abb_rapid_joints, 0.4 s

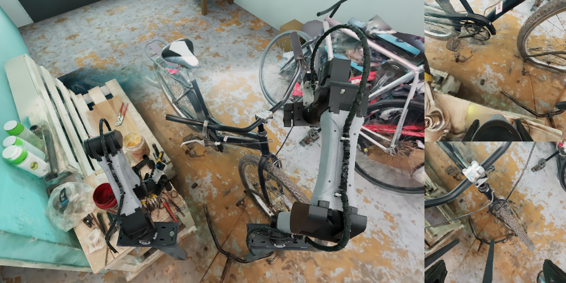R joints -12 78 99 -83 -6 -10, 283 -271 564, 47 0 -89, 0 -100 0, 93. L joints 26 145 23 58 40 50, 272 239 110, 59 -43 -68, -57 -82 3, 35. Camera -139 -25 1111, 53 3 -85, 2 -100 -3
T_ROB_R: MoveAbsJ [-12.0,78.5,98.8,-83.2,-5.8,-10.3], vmax, fine, tool0;
T_ROB_R: g_MoveTo 93.2;
T_ROB_L: MoveAbsJ [25.6,144.7,23.0,58.5,40.1,49.9], vmax, fine, tool0;
T_ROB_L: g_MoveTo 34.6;

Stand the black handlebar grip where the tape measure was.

T_ROB_L: MoveAbsJ [26.1,146.8,25.3,61.4,40.9,49.4], vmax, fine, tool0;
T_ROB_L: g_MoveTo 0.0;
